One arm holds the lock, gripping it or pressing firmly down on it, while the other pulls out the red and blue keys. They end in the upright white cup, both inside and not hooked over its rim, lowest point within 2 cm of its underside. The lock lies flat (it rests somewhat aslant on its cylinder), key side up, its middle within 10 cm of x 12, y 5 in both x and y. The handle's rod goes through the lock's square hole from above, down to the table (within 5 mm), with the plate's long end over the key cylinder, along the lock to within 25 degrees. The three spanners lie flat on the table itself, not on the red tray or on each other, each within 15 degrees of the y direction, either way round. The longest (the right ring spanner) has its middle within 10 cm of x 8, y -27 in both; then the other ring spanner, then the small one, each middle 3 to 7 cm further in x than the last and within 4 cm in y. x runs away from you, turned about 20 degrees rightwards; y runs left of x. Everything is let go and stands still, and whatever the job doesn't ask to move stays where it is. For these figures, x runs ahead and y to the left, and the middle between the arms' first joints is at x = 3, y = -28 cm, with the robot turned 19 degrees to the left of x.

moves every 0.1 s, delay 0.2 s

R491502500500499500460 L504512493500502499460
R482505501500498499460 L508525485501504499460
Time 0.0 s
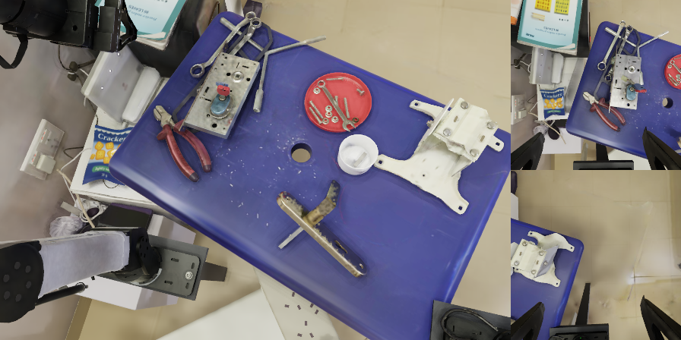C571 R611590289515588544596499471092 L434592331509587549598502479092

R475505501501498499475 L512531478502506498460
R482500499502500499493 L512517481503506498475
R479499500504503500500 L512518485504506498487
R472502504504503500500 L512525488505506498500
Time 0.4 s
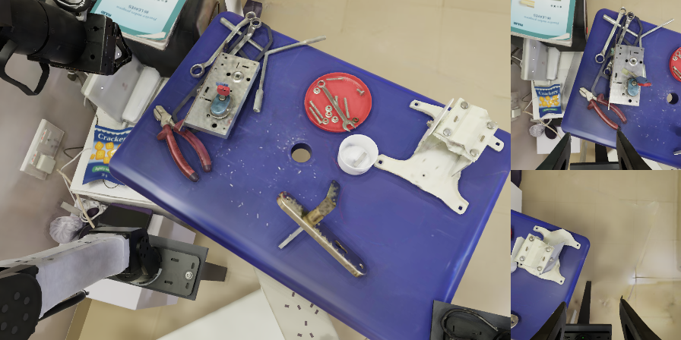C571 R604593290512589543597499476046 L435603326511588547597501476029

R464505505504503502500 L512534484504507498500
R477502503503505502500 L510522487504506498500
R477502503503507502500 L510521488504506499500
R472502506504506502500 L511525489505506499500
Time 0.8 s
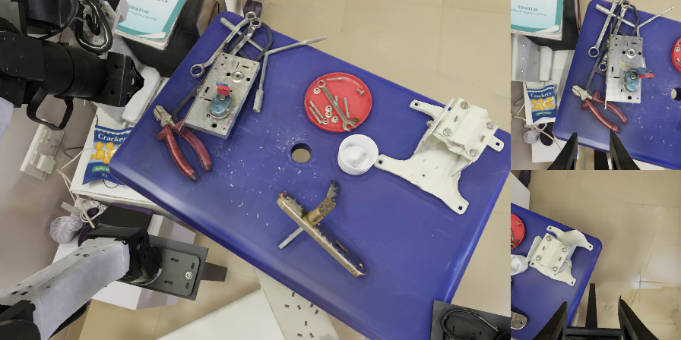C571 R593596293510589545598500479046 L437614322513586549596501473028

R465505507505506503500 L512533485504507498500
R478502504504507502500 L509523488503505499500
R478503504503507502500 L509521490503505499500
R474504507504506502500 L509523493504505498500
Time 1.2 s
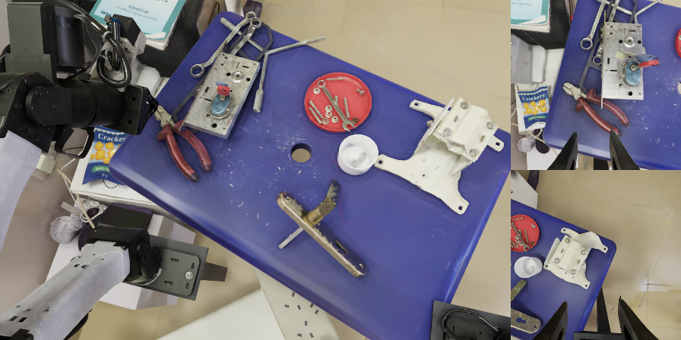C571 R582598296508588547598503479046 L439625318516585551595501469028

R466508509503505502500 L508530490503505498500
R476508507501506502500 L508523492502504499500
R476510509501507502500 L508518496503504499500
R472510511502507502500 L506516500504503499500
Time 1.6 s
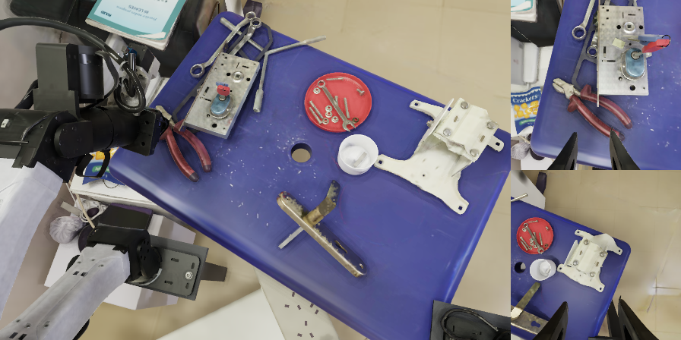C571 R572600298506587549598505479046 L440633316517583552594501467028

R465513512502506502500 L504519500504502499500
R475511509501506501500 L504514500503502499500
R475506509503506501500 L504506499502502499500
R470500511505505503500 L504499500502502499500
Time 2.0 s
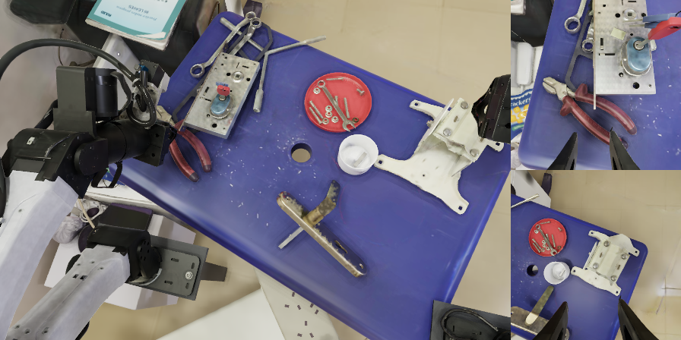C571 R561604301505587550597507478046 L441641316518582554594502465028

R463499514506505504500 L504496501503502499500
R472496512506505503500 L504496501503502499500
R471493513507505504500 L504496501503502499500
R467490514508505505500 L503497501
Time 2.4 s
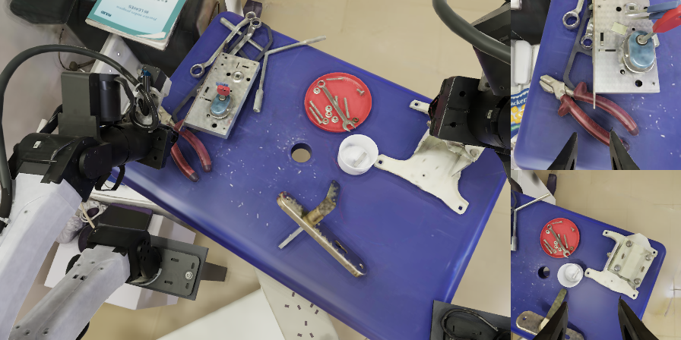C571 R550608304504586551597509478046 L441642316519582554594502465028

R460492515508504505500 L502498501
R471493512506505504500
R471494513506505504500
R467493514507505505500
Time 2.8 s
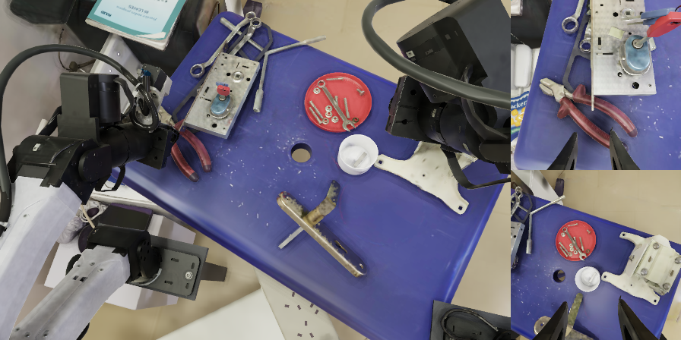C571 R539610307502585553597512478046 L442641316520581555593502464028

R459495515508504505500 L499499501
R469494511506504504500 L499499501500499501500
R470494512506504504500
R466492514507504505500 L498499501
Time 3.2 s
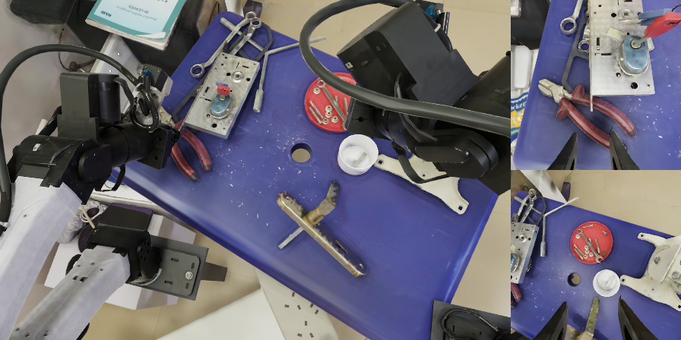C571 R526613310500583555596515477046 L442641316520581555593502463028

R458495515507503506500 L497499502
R469496511506503504500 L497499502
R469495511506503504500 L497499501
R465493513507503505500 L498499501
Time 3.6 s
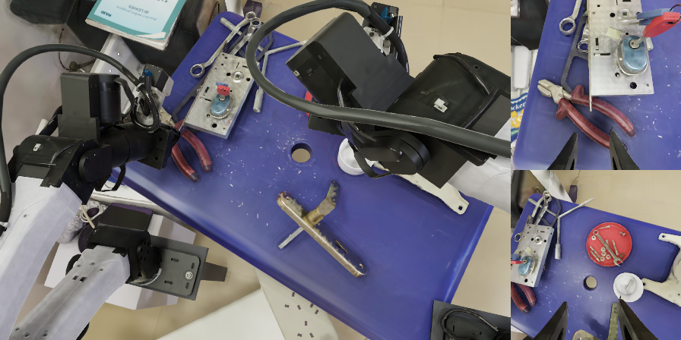C571 R517615313498582558596519477046 L442641316520581555593502463028

R457495515507503506500 L498499502
R468496511505503504500 L499499501
R468496511505503504500 L499498501
R464494513507503506500 L499498502
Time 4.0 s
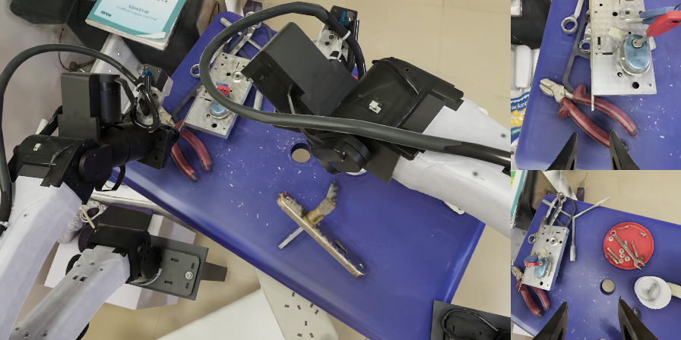C571 R504618317495580560595522478046 L442642316519581555593503464028

R457496513507503506500 L499497502
R468497510505503504500 L500498501
R468499510505503504500 L500497502
R466499511505503504500 L500497502500499500500
